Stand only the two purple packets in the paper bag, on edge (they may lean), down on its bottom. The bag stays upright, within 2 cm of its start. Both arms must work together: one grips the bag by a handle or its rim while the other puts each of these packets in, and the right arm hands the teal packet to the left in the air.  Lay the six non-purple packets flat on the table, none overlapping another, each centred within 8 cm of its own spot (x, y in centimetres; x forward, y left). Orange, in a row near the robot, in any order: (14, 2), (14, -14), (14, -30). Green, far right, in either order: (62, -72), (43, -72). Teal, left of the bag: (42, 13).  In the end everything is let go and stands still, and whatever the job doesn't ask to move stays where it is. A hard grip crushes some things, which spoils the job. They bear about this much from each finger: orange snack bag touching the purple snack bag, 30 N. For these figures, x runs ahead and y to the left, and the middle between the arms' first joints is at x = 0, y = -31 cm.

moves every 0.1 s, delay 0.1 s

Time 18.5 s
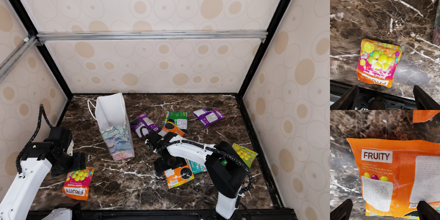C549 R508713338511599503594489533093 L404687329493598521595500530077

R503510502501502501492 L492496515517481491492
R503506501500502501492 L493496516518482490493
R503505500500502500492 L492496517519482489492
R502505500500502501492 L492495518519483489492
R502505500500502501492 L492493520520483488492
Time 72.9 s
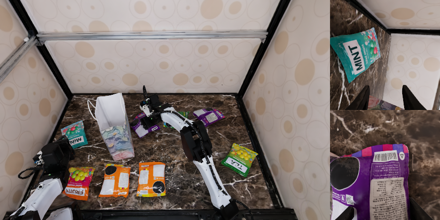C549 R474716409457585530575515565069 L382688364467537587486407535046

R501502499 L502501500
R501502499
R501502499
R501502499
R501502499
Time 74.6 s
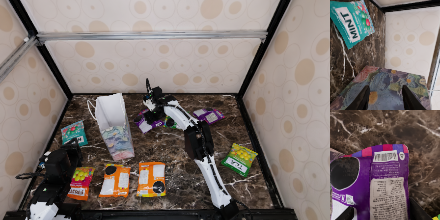C549 R481707409462589526577514563069 L403676353482535592498406535047

R506447495497507509500 L528503473490508506500
R502446499500506510500 L517501480492504505500
R500446497500508511500 L514503480492503506500
R499448494499509512500 L516504479492504507500
R499448490497511513500 L526499476493508508500
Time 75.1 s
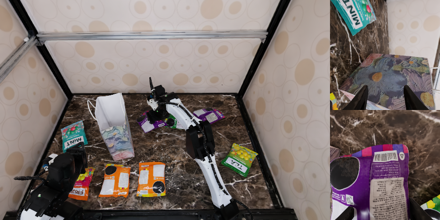C549 R485706407465591521582519554069 L414673345492540591507409540050

R500445488496513514500 L528495478494508509500
R500441488496514514500 L525496481495506511500
R499438488497513514500 L523499485495505513500
R498439487497513514500 L523500489495504514505
R498442484496513513500 L525498492497503514505
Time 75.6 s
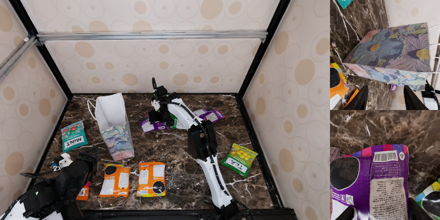C549 R487705402465592516589528537069 L432668337509543590522411540051

R498444483495513513500 L528496494498504514500
R497445483495514513500 L530496496499504514500
R497446483495514513500 L530495497500504513500
R497446482495514513500 L531495498500505513500
R496446482495513512500 L532495498500505513500
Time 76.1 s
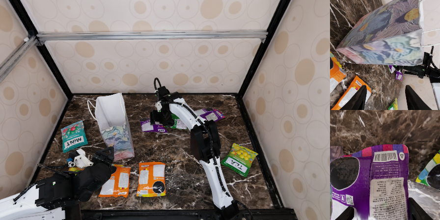C549 R489703396464593510592535516069 L448663335515546587537416538054

R495446481495513512500 L533495498501506513500
R495446480495513512500 L533495498501506513500
R495448478494513511500 L534496498502507513500
R495448478494513511500 L534494498502507514500
R494449478494513511500 L535493498503508514500
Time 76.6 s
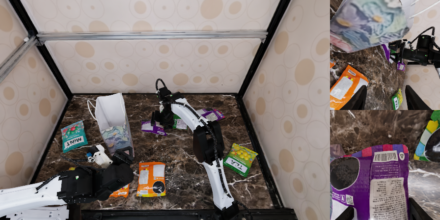C549 R491700390463593505593538495069 L466660333520549585549420534054

R495450477493513511500 L537494499503508514500
R494451476493513511500 L536496499503508515500
R493451476493513511500 L537496499503508515500
R493451471491515510500 L524500500502506512500
R492450468489516510500 L509505500502503511500
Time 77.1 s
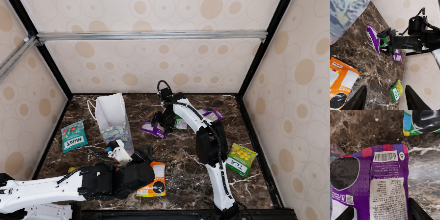C549 R492697384461592499589537473069 L483654332525549584558423527054

R492450465488518510500 L498509501501501510500
R492450463487519509500 L496509501501501509500
R493451463486519509500 L496509501501501508500
R493452463485519508500 L496510501501500509500
R494454462485519508500 L496510501501500508500
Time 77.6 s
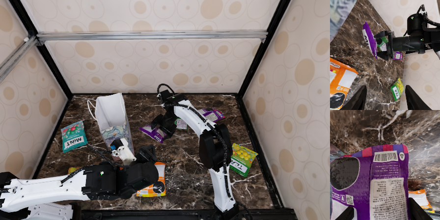C549 R492693373460591491579530446069 L485654332526549583561425525054

R495455461484519507500 L496509501500500506500
R495458469489514507500 L497505501501500504500
R494458472490513507500 L497503501
R494460473491512507500 L497503501
R495461472491511507500 L498503500
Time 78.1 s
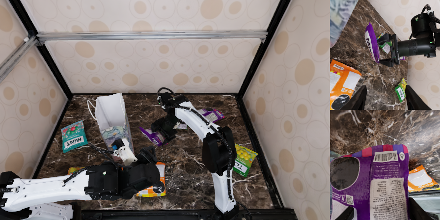C549 R492689364458589484566517427069 L485655332524550584565428524054

R495462476494508507500 L498502500
R495462479495507507500
R495463480496506507500
R495464479496506507500
R495463478496505507500
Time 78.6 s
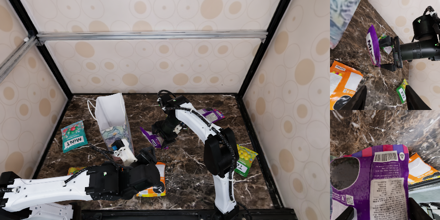C549 R492688360457588480557509418069 L484656332523550584566429524054

R495463479496505507500
R495463479496505507500
R496465482497504507500
R496466484498502507500
R496466486500501508500
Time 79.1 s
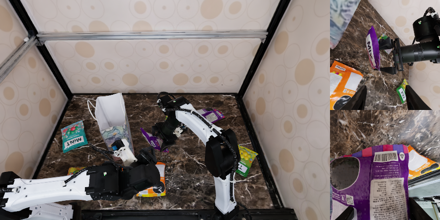C549 R492687357457587477552503414069 L484656332523550584566429524054

R496466487501500508500
R496466488502500508500
R496466489502499508500
R496469490502499507500
R497478493502499505500
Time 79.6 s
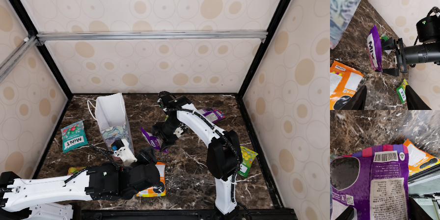C549 R492683355454586477551504414069 L484656332523550584566429524054

R497487498501500503500
R498495501
R499500503
R499502503
R500502503
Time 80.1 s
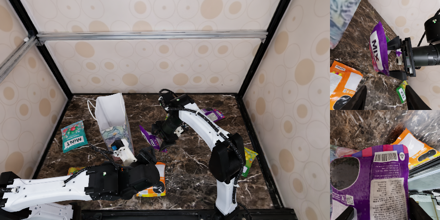C549 R491678353451584477551507414069 L484656332523550584566429524054

R500502502
R500502502
R500502502
R500502502
R500503502
R500503501
R500503501
R500503501 L504503507501498501500
R500503501 L508507513503497502500
R500503501 L510511522503497502500
R500503501 L511515526502498502500
R500503501 L508514527
R501502501 L510511522
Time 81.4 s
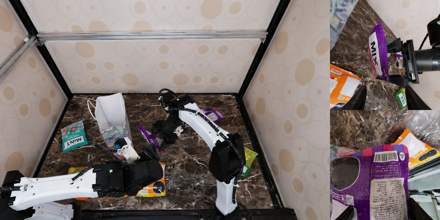C549 R491678353451584478551507414069 L485658337520548586565428525054

L512511517
L512512513499503502500
L511512512498503502500
L510512511498503502500
L509511511498503502500
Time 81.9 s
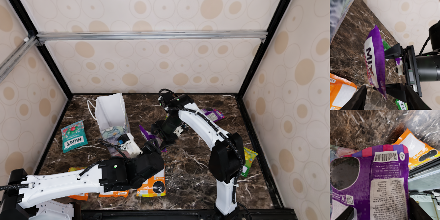C549 R491678353451584477551506414069 L487660343519546587565428524054

L508512510498503502500
L508511508498503502494
L507510506498503502494
L507509504498503502488
L507509504498503502488
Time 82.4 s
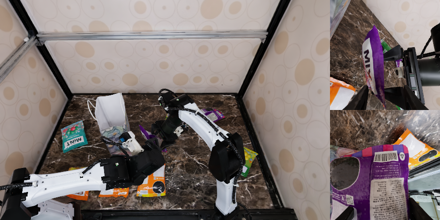C549 R491678353451584478551506414069 L487661345519546587565428524047

L506509504498503502488
L506509504498502502488
L505508503498502502488
L504505501499502501488
L502501500500501500488
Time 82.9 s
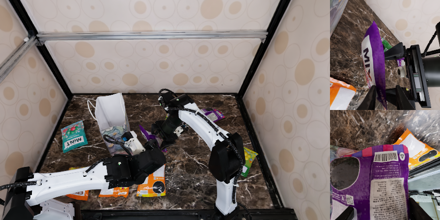C549 R491678353451584478551506414069 L488664346519548586567429524025

L500499500500500499488
L501497500500500498490
L501496500500500498491
L501496500500500498492
L501496500501500498492
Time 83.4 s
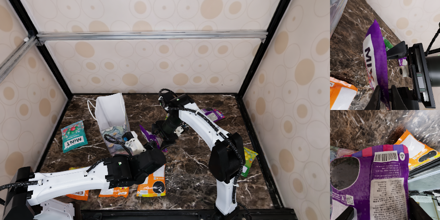C549 R491678353451585478550506414069 L488665346520548585567430524014

L501496500501500498495
L501496500501500498495
L501496500501500498504
L501496500
R498500502 L501496500
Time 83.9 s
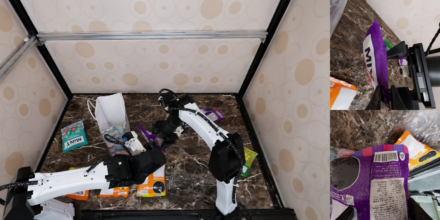C549 R491678353451585478550506414069 L488665346520548585567430524013

R496499504 L501496500
R495499507500499501524 L501497500
R493499509500499501524 L501497500
R494500508501500501515 L502497499
R494500507 L503497498
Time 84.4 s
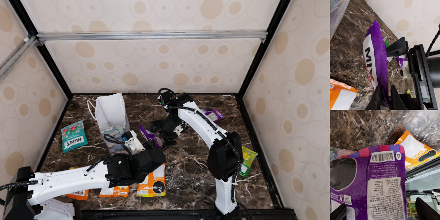C549 R491678354452585476550504414092 L488665348518548586567430525013

R504489511 L503497498
R513479517 L502497498
R520470520502499502500 L502498498
R518478514 L501500498
R513492503 L496487500500499499500
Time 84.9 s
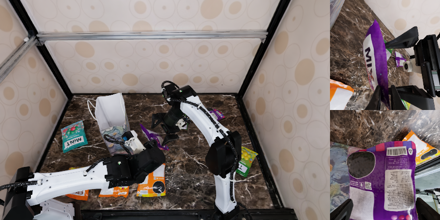C549 R494671360450584481549510413092 L489663347521547586565427523013

R507503493496497498500 L492472502501498496500
R503505493496497498500 L490457503502497492500
R501504496498498499500 L490460503502497492500
R501503497 L488460505502496492500
R500503499 L486461507501496492500
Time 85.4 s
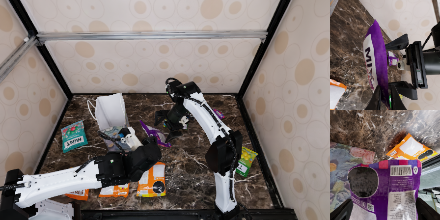C549 R496669361450584479550508414092 L489654346526544586560423521013

R500503499 L486454510501495490500
R500503500 L488457510502495490500
R499498503504499500500 L485452511504495489500
R501496506508497500500 L482446514505495488500
R502492508512496501500 L477435517507494486500
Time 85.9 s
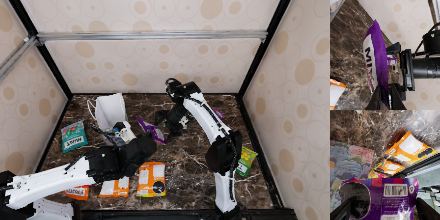C549 R496669360449583477551508414093 L486647347526546585559423523013

R503493507512497500500 L478436516508493486500
R502493506515496500495 L477429519510491484500
R504497505513497498495 L479433518511490482500
R502499507517495498492 L475424523512489480500
R504502509516495497493 L477428523512487478500
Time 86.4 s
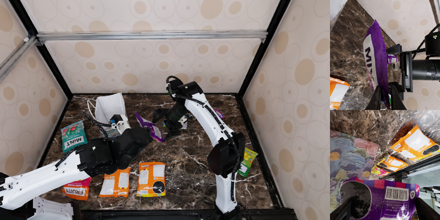C549 R494665360444580481551516415091 L484642347529550581564427523013

R505503509515495496494 L478430523513486477500
R507504508512496495500 L481432522514484475500
R505504508515495495500 L477421527515483473500
R506504507514496495500 L478422527515483473500
R507504507513496495507 L479423526515483473500
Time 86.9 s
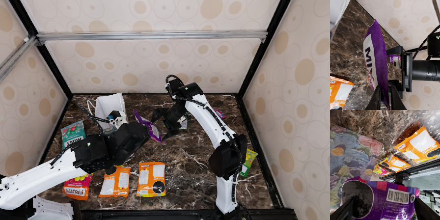C549 R492664360441580486552524418088 L482639348530553579567430522013

R509507507510497493500 L482427526516481471500
R510509506508498492500 L483429526516481471500
R510510504507499492500 L484430525516481471500
R511510503505499492500 L485431524516482472500
R512511502504500491500 L487432523516482472500
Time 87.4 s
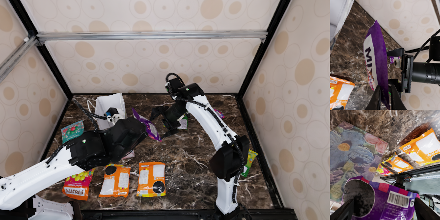C549 R491662362439579490554531422088 L480637349529554579567430523013

R512513501504500491500 L489435522516483473500
R510514501507498491500 L488425526517484472500
R511517501506499490500 L492431524517486474500
R508516496506498491506 L493431524517488479500
R508517491506497490500 L495438524515491484504
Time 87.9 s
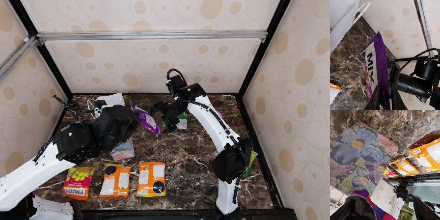C549 R490659366436577500553543427086 L475625353528547584553420528014

R509521489503497489500 L497441523515492486500
R500500500500500500507 L500500500500500500500
R500500500500500500500 L500500500500500500500
R502505498 L502503500
R503508497498501497500 L505504500500502502500
